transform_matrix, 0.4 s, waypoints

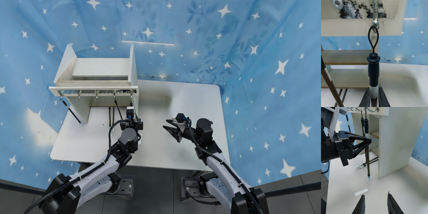R 249 -28 215, 46 87 -18, 88 -47 -1, 29. L 305 141 232, 100 9 -3, 9 -100 -3, 10. Camera -117 10 947, 53 0 -85, 3 -100 2
right matrix: 0.094 0.884 0.457 0.249 0.155 -0.467 0.871 -0.028 0.983 -0.011 -0.181 0.215; gripper: 0.029
left matrix: 0.033 0.086 0.996 0.305 -0.028 -0.996 0.087 0.141 0.999 -0.031 -0.030 0.232; gripper: 0.010

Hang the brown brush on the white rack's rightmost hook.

right matrix: 0.094 0.884 0.459 0.249 0.155 -0.468 0.870 -0.028 0.984 -0.011 -0.180 0.215; gripper: 0.030
left matrix: 0.010 0.067 0.998 0.306 -0.011 -0.998 0.067 0.137 1.000 -0.011 -0.009 0.238; gripper: 0.000
